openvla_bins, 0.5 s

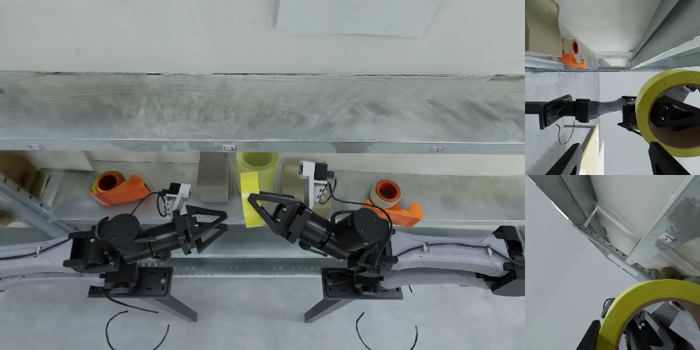R -12 41 545, -87 -49 -10, -7 -9 99, 24. L -88 100 641, 94 -24 24, 9 -51 -86, 60. Camera 869, 2 -51 -86

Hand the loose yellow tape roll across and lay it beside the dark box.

128 128 128 128 128 128 0 129 127 127 128 129 128 165
